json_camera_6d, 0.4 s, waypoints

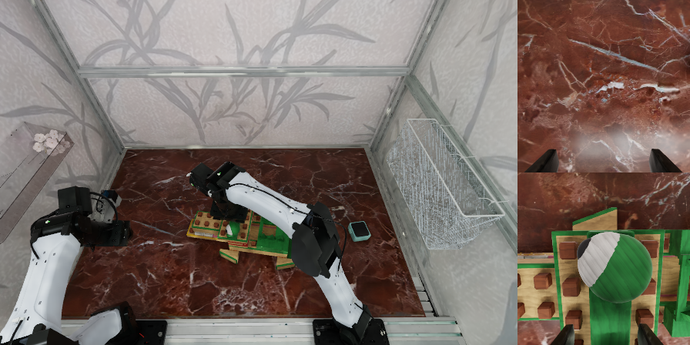R -78 136 825, 5 45 89, 99 12 -11, 46. L -408 179 773, 1 26 97, 100 0 -1, 67. Camera 876, -1 -64 -77
{"right": {"position": [-0.078, 0.136, 0.825], "rotation": [0.153, -0.885, 0.440, 0.987, 0.116, -0.111], "gripper": 0.046}, "left": {"position": [-0.408, 0.179, 0.773], "rotation": [0.000, -0.966, 0.259, 1.000, -0.002, -0.007], "gripper": 0.067}}

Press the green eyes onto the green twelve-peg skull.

{"right": {"position": [-0.075, 0.128, 0.819], "rotation": [0.145, -0.897, 0.418, 0.989, 0.115, -0.097], "gripper": 0.046}, "left": {"position": [-0.408, 0.179, 0.773], "rotation": [-0.006, -0.966, 0.258, 1.000, -0.007, -0.002], "gripper": 0.068}}
